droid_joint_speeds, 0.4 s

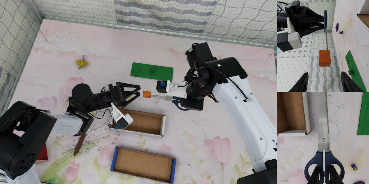R joints 23 120 110 -75 -8 -66, 384 -117 129, 1 16 -99, 100 -3 1, 18. L joints -17 117 42 73 48 94, 390 50 128, 42 -91 -2, 0 2 -100, 59. Camera 150 12 767, 35 4 -94, 15 -99 1

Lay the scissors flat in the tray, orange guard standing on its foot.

[0.00, 0.00, 0.00, 0.00, 0.00, 0.00, 0.87, 0.19, -0.39, -0.16, -0.39, 0.00, -0.05, 0.49]
